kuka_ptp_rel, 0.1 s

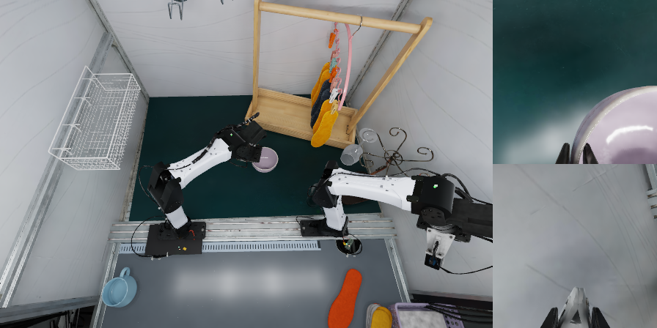R joints -120 63 96 -82 -18 97, -70 -527 362, -4 -70 -71, 50 61 -62, 23. L joints -50 98 88 -55 -3 -33, 271 -3 177, 32 -28 -90, -31 -93 18, 10. Camera -179 31 985, 45 -1 -89, -2 -100 0

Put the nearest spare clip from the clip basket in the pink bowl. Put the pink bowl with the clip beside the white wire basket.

R: PTP_REL {A1 2.98, A2 0.08, A3 1.71, A4 -0.33, A5 0.19, A6 0.57}
R: GRIP(18.4)
L: PTP_REL {A1 -0.12, A2 0.12, A3 0.18, A4 -0.30, A5 -0.54, A6 -1.15}
L: GRIP(5.3)
